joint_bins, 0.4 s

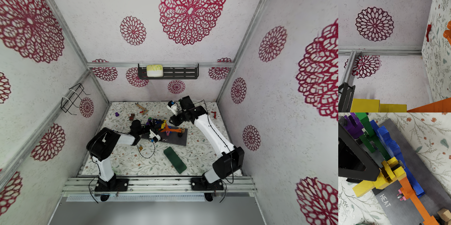R joints 25 89 92 -58 -20 -12, 330 -87 267, 35 52 -78, 71 -69 -13, 37. L joints -27 109 46 64 44 90, 352 -15 174, 30 -95 -1, 0 1 -100, 72. Camera -118 -61 887, 64 -1 -77, -1 -100 0

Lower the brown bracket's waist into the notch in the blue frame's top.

128 128 128 128 128 128 108 147 108 104 131 146 128 208
